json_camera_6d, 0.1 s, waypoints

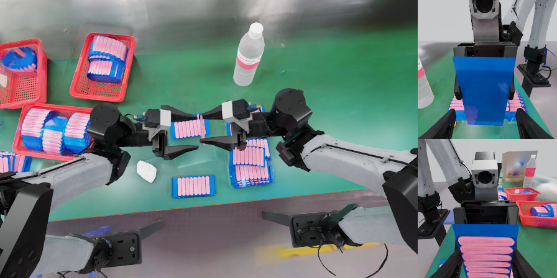R -10 -24 544, -100 7 5, -5 -96 28, 56. L -38 -16 563, 100 -4 6, 6 96 -26, 72. Camera 700, 0 -26 -97
{"right": {"position": [-0.010, -0.024, 0.544], "rotation": [-0.071, -0.279, -0.958, -0.048, -0.958, 0.283], "gripper": 0.056}, "left": {"position": [-0.038, -0.016, 0.563], "rotation": [0.050, -0.261, -0.964, 0.058, 0.964, -0.258], "gripper": 0.072}}

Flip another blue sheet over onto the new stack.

{"right": {"position": [0.020, -0.013, 0.546], "rotation": [-0.297, -0.247, -0.922, -0.052, -0.960, 0.274], "gripper": 0.051}, "left": {"position": [-0.068, -0.018, 0.574], "rotation": [0.283, -0.287, -0.915, 0.075, 0.958, -0.277], "gripper": 0.072}}
